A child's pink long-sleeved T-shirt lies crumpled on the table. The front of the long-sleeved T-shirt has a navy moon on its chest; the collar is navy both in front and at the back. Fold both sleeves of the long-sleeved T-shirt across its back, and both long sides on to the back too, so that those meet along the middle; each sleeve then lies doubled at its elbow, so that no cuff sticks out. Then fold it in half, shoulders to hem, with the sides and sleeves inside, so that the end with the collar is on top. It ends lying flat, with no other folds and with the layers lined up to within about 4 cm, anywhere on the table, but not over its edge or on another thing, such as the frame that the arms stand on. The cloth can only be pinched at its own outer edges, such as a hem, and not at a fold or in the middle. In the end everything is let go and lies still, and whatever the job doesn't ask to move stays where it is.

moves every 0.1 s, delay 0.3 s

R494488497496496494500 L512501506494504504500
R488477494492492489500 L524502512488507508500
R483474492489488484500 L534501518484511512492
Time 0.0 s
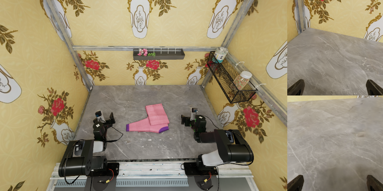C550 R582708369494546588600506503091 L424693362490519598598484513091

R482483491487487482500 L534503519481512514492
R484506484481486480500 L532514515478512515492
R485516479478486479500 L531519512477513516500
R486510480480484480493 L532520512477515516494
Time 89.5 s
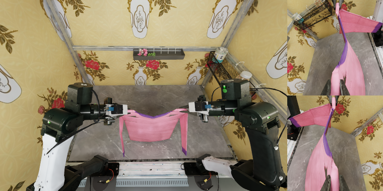C550 R534607315413543523498451587011 L481607314586542528506548413012

hold
hold
hold
hold
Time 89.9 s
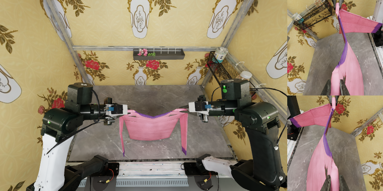C550 R534607315413543523498451587011 L481607314586542528506548413012

hold
hold
hold
hold
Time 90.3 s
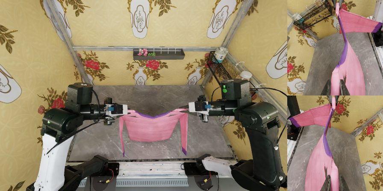C550 R534607315413543523498451587011 L481607314586542528506548413012

hold
hold
hold
hold
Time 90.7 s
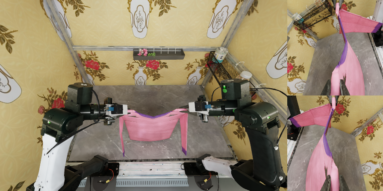C550 R534607315413543523498451587011 L481607314586542528506548413012

hold
hold
hold
hold
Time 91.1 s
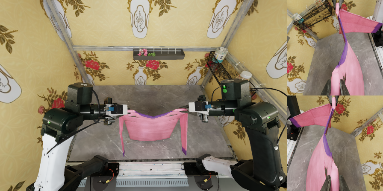C550 R534607315413543523498451587011 L481607314586542528506548413012

hold
hold
hold
hold
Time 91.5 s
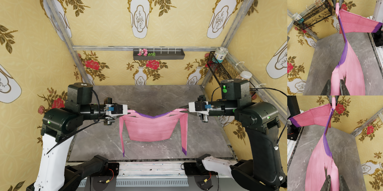C550 R534607315413543522498451587011 L481607314586542528505548412012

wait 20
R500504501 L500504501494495501490
R500507503 L499507502488489501490
R500514508 L498514510484484502490
R499518515 L495519519484481502490
R498517523 L495519529488483502490
R498513529503500501490 L496516535494488501490
R498509532504499501490 L497510538499492500490
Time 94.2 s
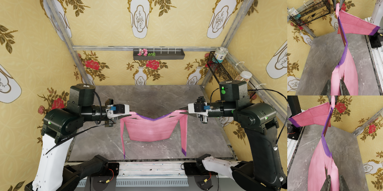C550 R534611316413545521498454589011 L481611313584546528510537408012

R497508533503498501490 L497507540501494499490
R497508534502498501490 L499504537503498499490
R498508532502498501490 L500503535504500499490
R499505522503498502490 L501500525504500499490
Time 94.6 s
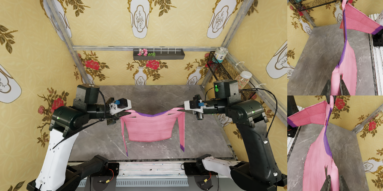C550 R534615324413545523499453588011 L480617321580550532519530406012

R499504518502498502490 L501499521504501499490
R499504516500498501490 L500499519504500498490
R499506517498499501490 L499501521504500499490
R500506517 L500502519503500499490
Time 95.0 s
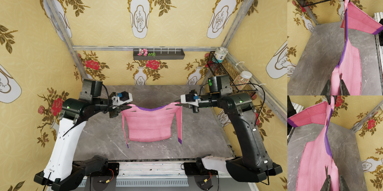C550 R533617332413545522498453588011 L480619329580551533520529406012

R501503510 L500500514503500499490
R500501507497499501490 L500500513
R500502508494499500490 L499501513
R500505509490499500490 L499502514
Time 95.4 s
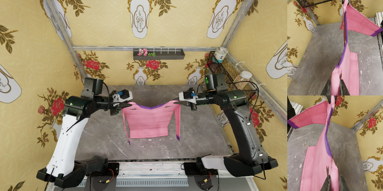C550 R533620336413546521498455589011 L480620333580550533519530407012

R501508508488500499490 L499504515
R502508505489500499490 L499503515
R502504501492500500490 L499501512
R502502499495499501490 L499499510
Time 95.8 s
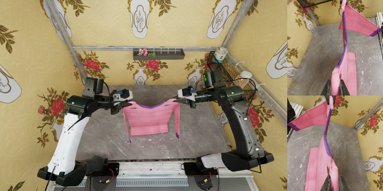C550 R532620339414547518497460591011 L480621335581549533519530407012

R502501498497499501490 L499498508
L499498507
L499498507
L499498507
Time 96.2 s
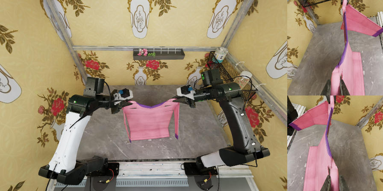C550 R532621340414549515497466594011 L480622336581549533519530407012

L499499506
L500499504
L500499502
hold
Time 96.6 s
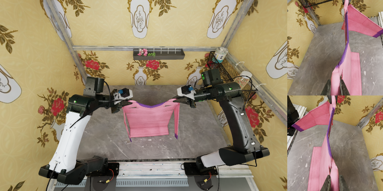C550 R533622340414549514497467594011 L480622338581549534520531407012

hold
hold
hold
hold
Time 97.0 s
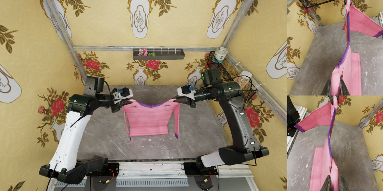C550 R533621340414549514497467594011 L480622338581548534520532407012

hold
hold
hold
hold
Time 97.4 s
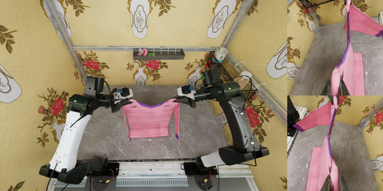C550 R533621340414549514497467594011 L480622338581548534520532407012

hold
hold
hold
hold
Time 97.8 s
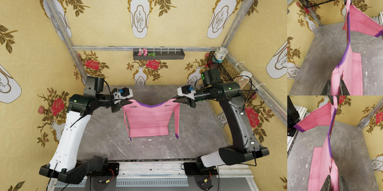C550 R533621340414549514497467594011 L480622338581548534520532407012

hold
hold
hold
hold
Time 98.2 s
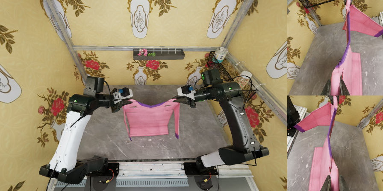C550 R533621340414549514497467594011 L480622338581548534520532407012

hold
hold
hold
hold
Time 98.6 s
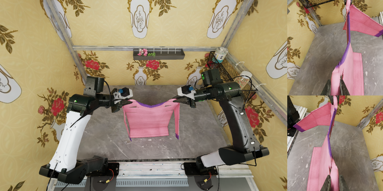C550 R533621340414549514497467594011 L480622338581548534520532407012

hold
hold
hold
hold
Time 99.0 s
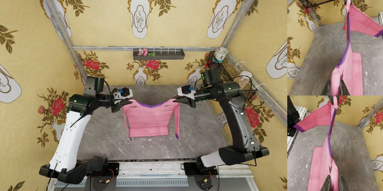C550 R533621340414549514497467594011 L480622338581548534520532407012

hold
hold
hold
hold
hold
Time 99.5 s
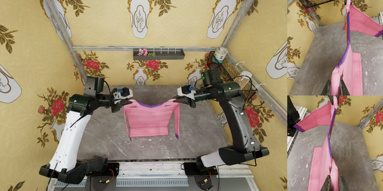C550 R533621340414549514497467594011 L480622338581548534520532407012

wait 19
R500506502 L500506501500508500490
R500512503 L500511502500515501490
R500520509 L501519508500516500490
R500523513 L502523509500516500490
